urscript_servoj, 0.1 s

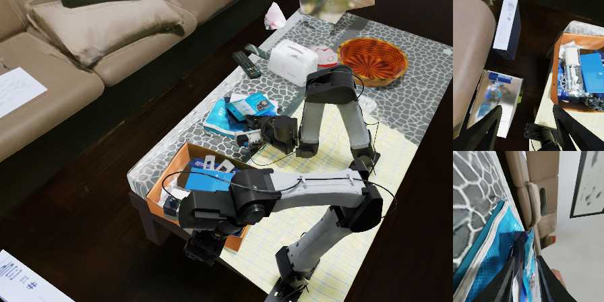R joints 26 116 24 83 38 -72, 394 -150 79, 97 -20 -13, 9 -22 97, 35. L joints 46 65 77 -77 15 27, 197 369 255, 46 10 -88, 26 -97 2, 78. Camera -95 683 1060, 37 -53 -76, -82 -57 0
servoj([0.4539, 2.0276, 0.4108, 1.4446, 0.6602, -1.2645]) # right
rq_move(157) # right
servoj([0.7968, 1.1417, 1.3382, -1.3400, 0.2647, 0.4759]) # left
rq_move(38) # left

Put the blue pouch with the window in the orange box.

servoj([0.4166, 2.0503, 0.4613, 1.4202, 0.6071, -1.2769]) # right
rq_move(161) # right
servoj([0.7980, 1.1374, 1.3436, -1.3406, 0.2664, 0.4774]) # left
rq_move(34) # left
